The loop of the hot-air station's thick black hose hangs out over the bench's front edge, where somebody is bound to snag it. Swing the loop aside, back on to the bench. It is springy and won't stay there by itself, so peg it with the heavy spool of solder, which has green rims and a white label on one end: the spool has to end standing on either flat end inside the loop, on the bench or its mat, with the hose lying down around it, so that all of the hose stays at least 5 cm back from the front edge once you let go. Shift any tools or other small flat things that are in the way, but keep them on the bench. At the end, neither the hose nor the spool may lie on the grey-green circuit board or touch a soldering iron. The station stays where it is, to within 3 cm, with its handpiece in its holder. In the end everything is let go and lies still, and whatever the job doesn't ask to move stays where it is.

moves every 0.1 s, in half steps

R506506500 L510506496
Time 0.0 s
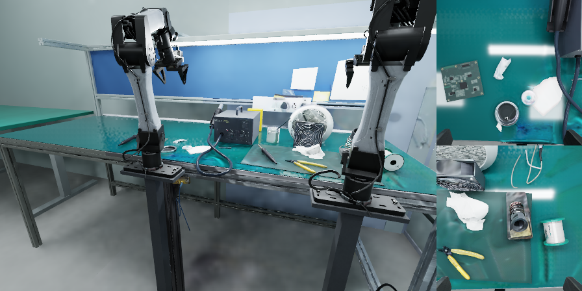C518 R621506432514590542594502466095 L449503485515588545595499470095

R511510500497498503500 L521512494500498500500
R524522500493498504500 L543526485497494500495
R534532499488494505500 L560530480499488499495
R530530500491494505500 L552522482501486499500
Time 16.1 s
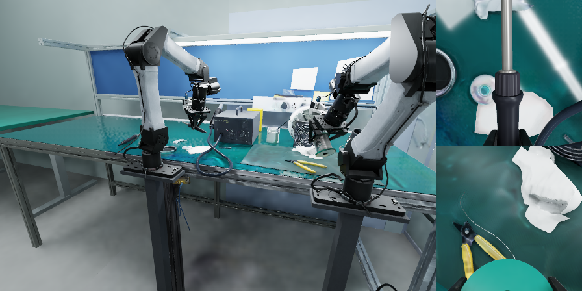C518 R588554430487585551598503520066 L470552478481594527580499559019

R423466573548486510490 L467524579496498498490
R446462566542490510490 L488516563
R441458563545490513490 L491514570500502494490
R431456561548486513490 L487514574500500494490
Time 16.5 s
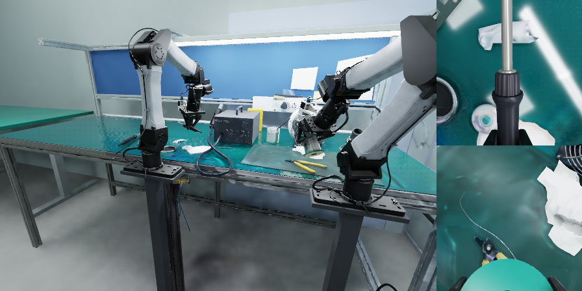C518 R579555433481580557596503527066 L464554487480595525579500562019

R411458560550482516490 L478520585500498494490
R430454557545486516490 L486518567
R431448558547488519490 L493522569500500494490
R423444561550486519490 L497524579500500494490
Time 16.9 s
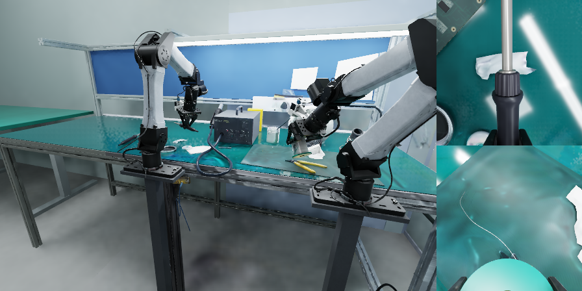C518 R569556434473575561593504536066 L459555496479595524577500564019

R407446558554482521490 L495528595
R396444555553478525490 L492536600500498494490
R397440557553482528490 L497538598
R394434557554482529490 L504540599500500494490
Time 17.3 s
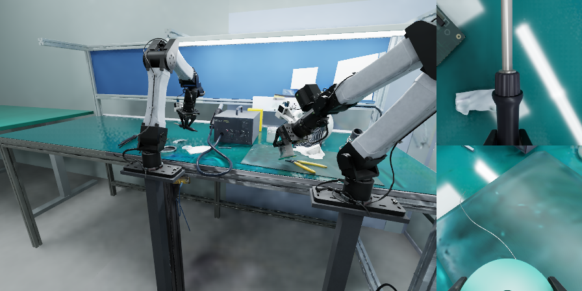C518 R558559435464569563588504547066 L456559508479595523575501566019

R389428553557484532490 L506544592
R386424551557484535490 L505546585
R389418548555486536490 L504548572499500496490
R389412545554486540490 L506548560
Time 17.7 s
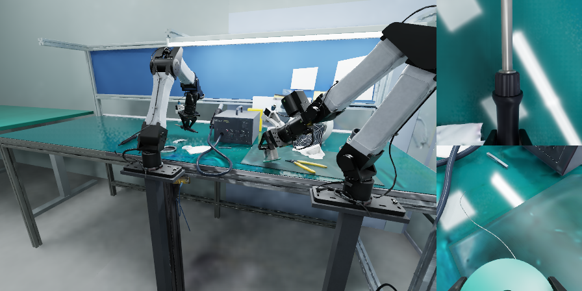C518 R542561436453561564582502557066 L455564521479595523575500567019

R386408542555488542490 L507550546
R388408538555486545490 L508550536
R385408535552486545490 L509546530
R385402532550488546490 L509542527
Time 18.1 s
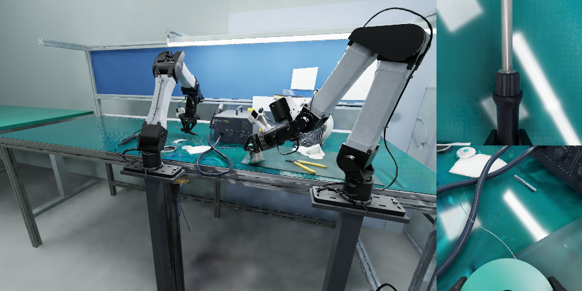C518 R528562437444551566577501564066 L455568524478595522575501566019

R387402528546488544490 L510538523
R383404526539488543490 L510534520503500494514
R383404526535488541490 L509534516
R387406525534490540490 L509534513499500496496
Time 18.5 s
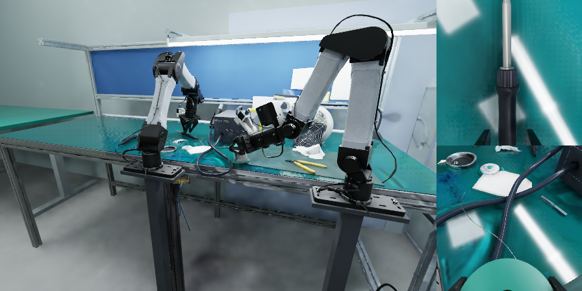C518 R514563438437545564571500570066 L455569526479594525575499566028

R389410524531490539490 L507536507496500496509
R387420519528490537490 L507536505496500496515
R406420519525492536490 L507536505496500496512
R419436515524494535490 L506524503497500497510
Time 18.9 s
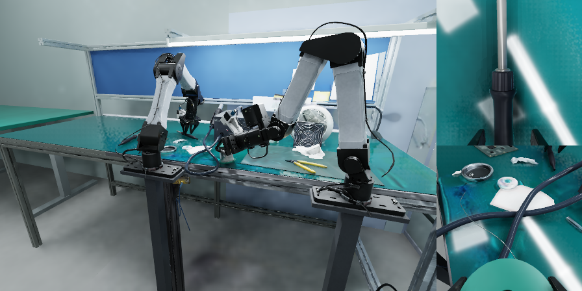C518 R502563439434541563568499573066 L456571526480595524575499566042

R432450511521496535490 L504506502497500497510
R442456510520496533490 L501466499499500499505
R452462504517494530490 L500442497
R465464497514494527490 L499440499
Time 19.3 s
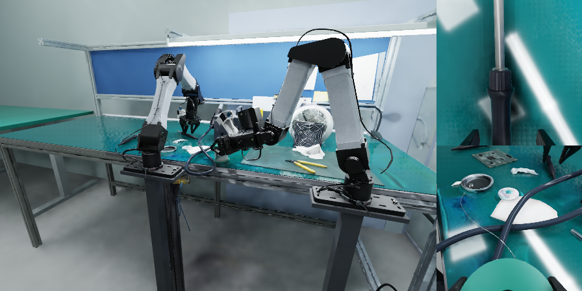C518 R498563442433535565570499572066 L456570527480595523575499566049

R469464496512494525490 L499436496
R470464495510492523490 L498432491
R472464493509492522490 L499426493
R472464493509492522490 L499426496506500497500
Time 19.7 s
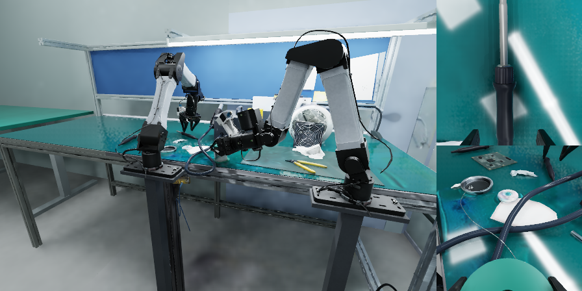C518 R497563442433534566570499572066 L456566526480596521575501566049

R472464493509492522490 L499430496507500499500
R473464492509492522490 L499436496507500499500
R476464492509492519490 L500440497506500497500
R480464494508492517490 L499442499506500497500
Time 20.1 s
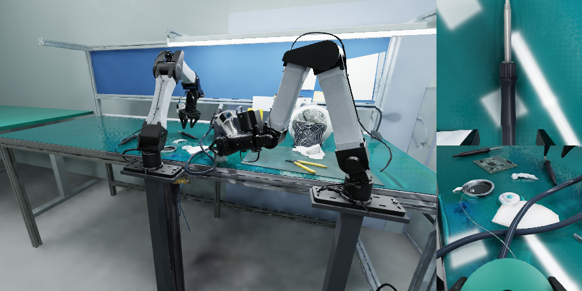C518 R496563442432532566570500572066 L456562526480596521575501566049

R480464494508492514490 L500440500507500499500
R482464492508494514490 L499442499507500499500
R483464494508494514490 L501448499507500499500
R485464495507494513490 L500452500507500499500
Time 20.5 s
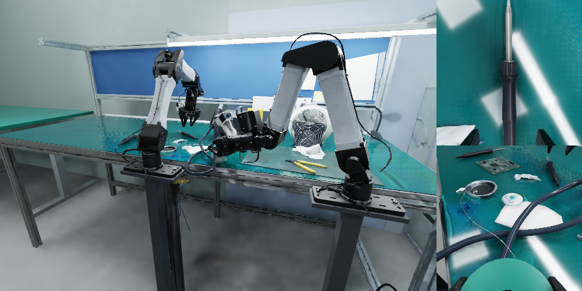C518 R495563441431531565569500573066 L456560525480596521575501566049

R489466500507496513490 L500456500507500499500
R490466501507498513490 L501458501507500499500
R491466502508498512490 L501458501509500498500
R494472503507500510490 L500458503509500498500
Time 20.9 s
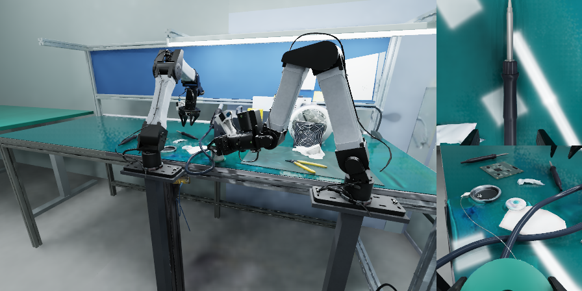C518 R494562441429528564567502574066 L455558525480596521575501566049

R497478503504500507490 L500462503507500499500
R500484503 L501476501
R500492503 L500492500
R503494503 L500506497
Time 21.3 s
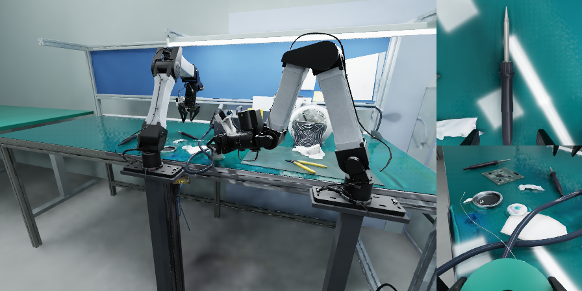C518 R494560441428526564567502574066 L456553526481595524575498566049

R503494503 L500508497
R503494503 L500506500
R503494503 L500508500
R503494503 L500506500
R501494501 L500506500
R501496501 L500506500
R501496501 L500506500
R501496501 L500506500
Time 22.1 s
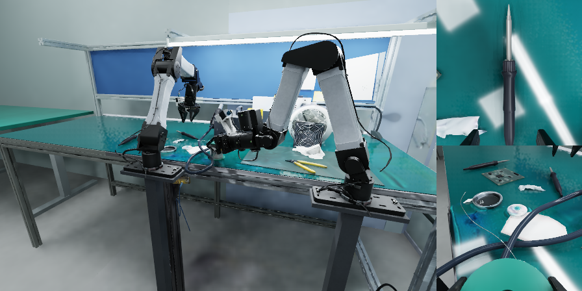C518 R494560441428526564567502574066 L455553525481595524575499566049

R501496501 L500506500
L500506500
L500506500
R501504501 L500506500
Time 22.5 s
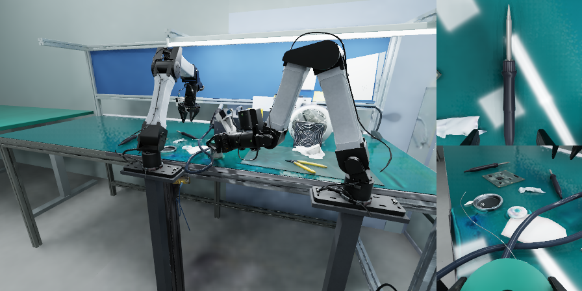C518 R493559441428525564567503574066 L455553525481595524575499566049

R501504501 L500506500
R501504501 L500506500
R501504501 L500506500
R510504505 L500504500
R518504508500504497490 L500504500
R538506517500506497490
R558508525500508497490
R579510533500510497490
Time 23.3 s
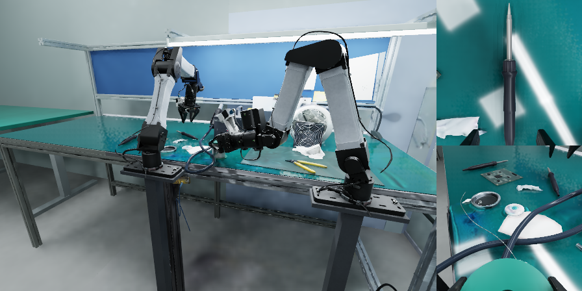C518 R497560441428526564567503574066 L455554525481595523575499566049

R592508541501512499490
R596498545506516500490
R596492548506516500490
R582476542507514499490
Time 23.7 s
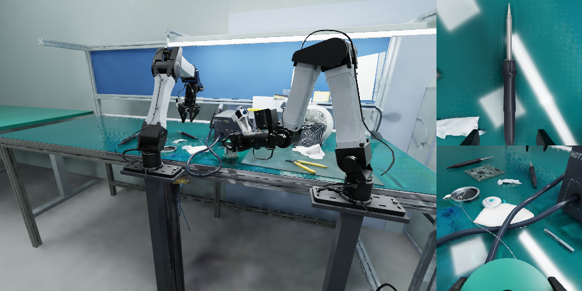C518 R510559447431526567571506570066 L455554525481595523575499566049

R568470535506512497490
R531468515506506495490
R503482500502502490490
R472508485496498487490
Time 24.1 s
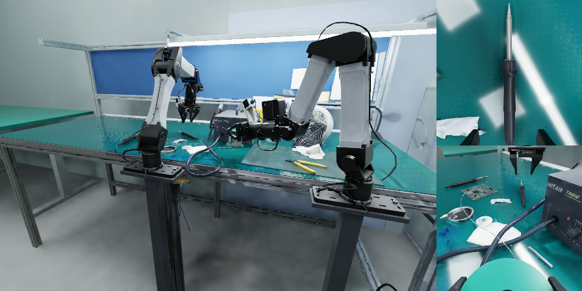C518 R512549449430519569571506570066 L455554525481595523575499566049

R448522479495496486490
R451524485495500486490
R456528494496504487490
R469540504498508486490
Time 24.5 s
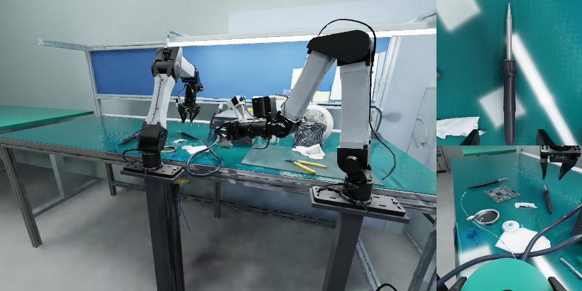C518 R500547442424519562564505577066 L455554525481595523575499566049

R474550510496510484490
R484554512495512486490
R491552514495512486490
R495550518496514487490
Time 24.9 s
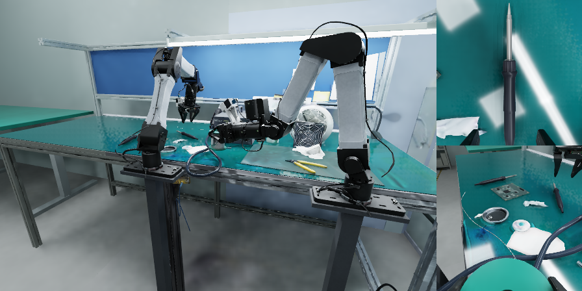C518 R495549439423521560562505578066 L455554525481595523575499566049

R496548520498514489490
R499548520498514489490
R501546518499512490490
R505536523500514492490
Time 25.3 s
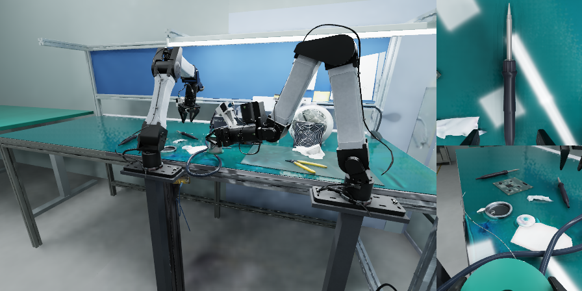C518 R493553438423524560562504578066 L455554525481595523575499566049

R503534524500514494490
R505532526500514494490
R506532524502514496490
R509530524502512493490
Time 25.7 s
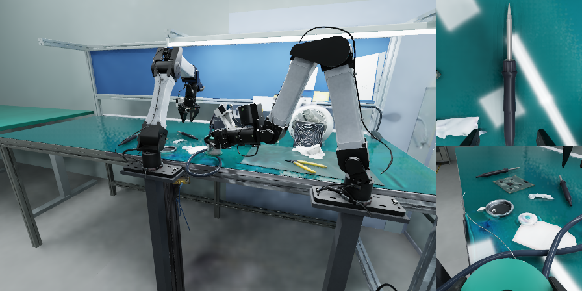C518 R491555438424524560562504578066 L455554525481595523575499566049

R512526525502512493490
R512524525502512493490
R512524525502512493490
R512524525502512493490
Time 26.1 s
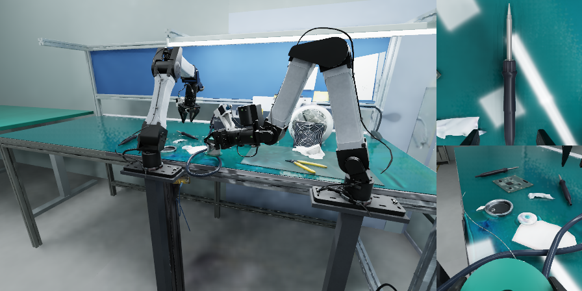C518 R491555438424524561563504577066 L455554525480595523575499566049

R512522522500512494490
R512516516502508496490
R507506510501506499490
R504500507
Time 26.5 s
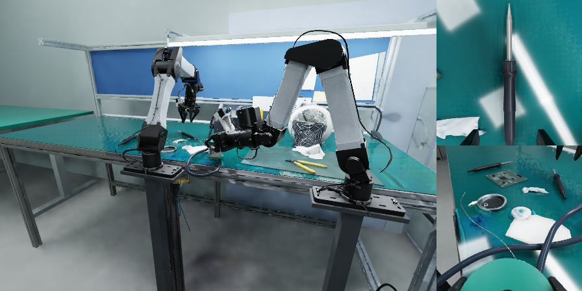C518 R492558440427526563566503575066 L455554525480595523575499566049

R503496506
hold
hold
hold
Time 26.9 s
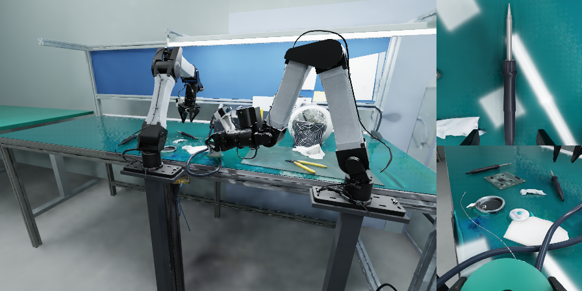C518 R492557440427525564567503574066 L455554525480595523575499566049

hold
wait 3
R494502500
R487502501500498503490
R483502502
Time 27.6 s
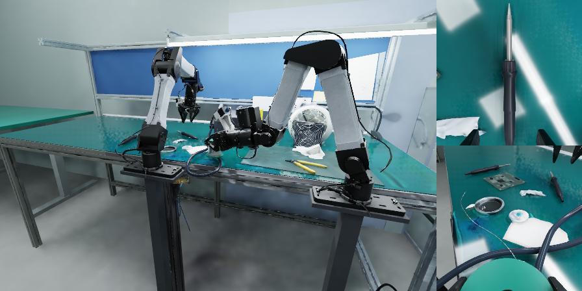C518 R492558441427525564567503574066 L455554525480595523575499566049

R482502501498498504490
R480500499500498506490
R479498498500498506490
R477496499500500508490
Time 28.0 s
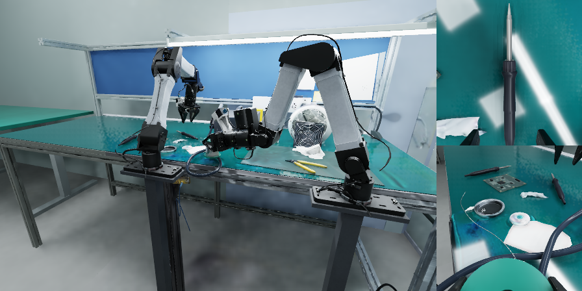C518 R489558443427523565567503574066 L455554525480595523575499566049

R477496499498500507490
R480496496498500507490
R479498495498500507490
R480502494
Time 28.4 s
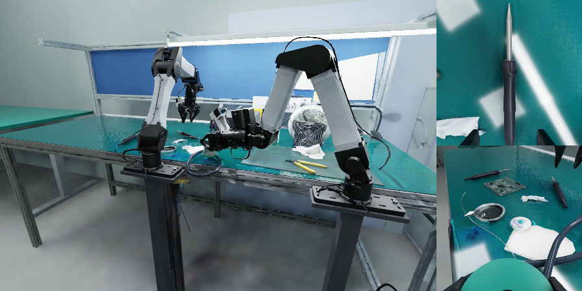C518 R487558444427522565567503574066 L455554525480595523575499566049

R479506495
R479506495
R480504494
R485506492
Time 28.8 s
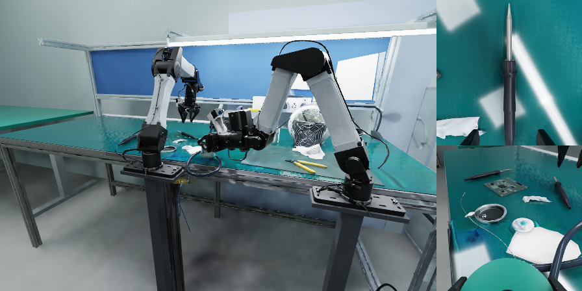C518 R485559445427521565567503574066 L455554525480595523575499566049

R491512490
R493516490
R493518490
R493516490
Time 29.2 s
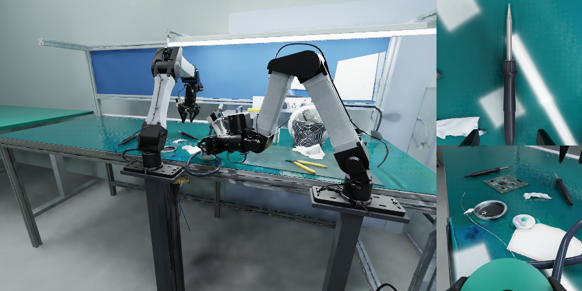C518 R485562445427522565567503574066 L455554525480595523575499566049

R493516490
R493514490
R493514490
R495518488
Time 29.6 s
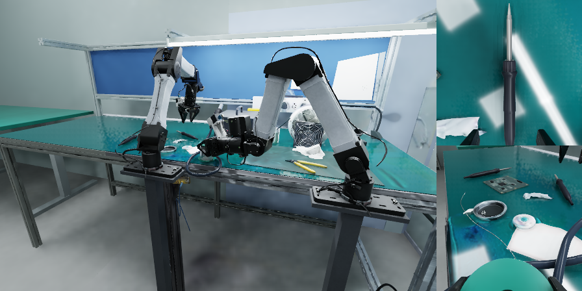C518 R484563445427520565567504574066 L455554525480595523575499566049

R496524487
R498532486493498498490
R498538486492498497490
R499544484492498494490
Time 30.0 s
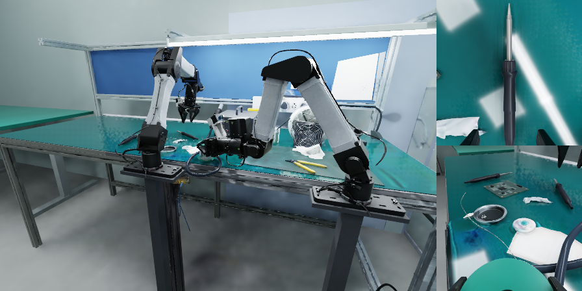C518 R484563446426516566567504574066 L455554525480595523575499566049

R499550484490498493490
R501558483489498491490
R502564482488498490490
R504570480486498488490
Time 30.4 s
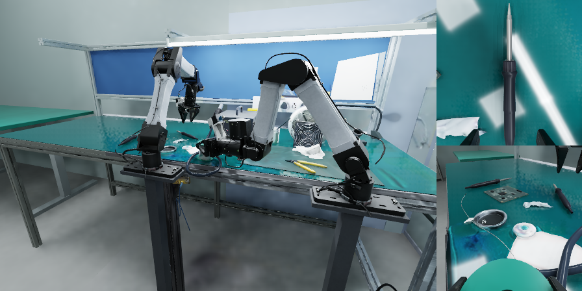C518 R483562446426511566567505574066 L455554525480595523575499566049

R506574480486498485490
R505568479485498484490
R505562479482498481490
R505564479482498481490
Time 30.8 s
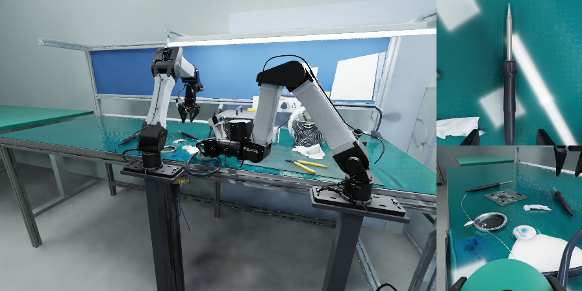C518 R483562446426509567567505574066 L455554525480595523575499566049

R505564479482498481490
R505564479482498481490
R507564478482498481490
R507564478482498481490
R506564480482496481490
R506562480482496481490
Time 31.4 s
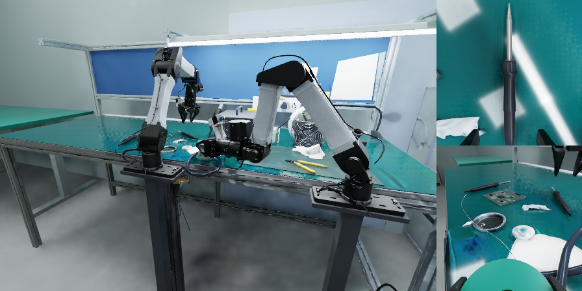C518 R483562446427509568568505573066 L455554525480595523575499566049

R506562480482496481490
R500500500500500500490
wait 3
R500500500497500497490
R499500501496498493490
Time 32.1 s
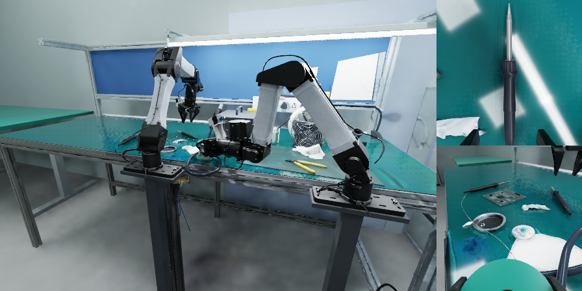C518 R483562446427509568568506573066 L455554525480595523575499566049

R497498503492498488490
R496496504488496484490
R498496504488496484490
R501494507489496485490
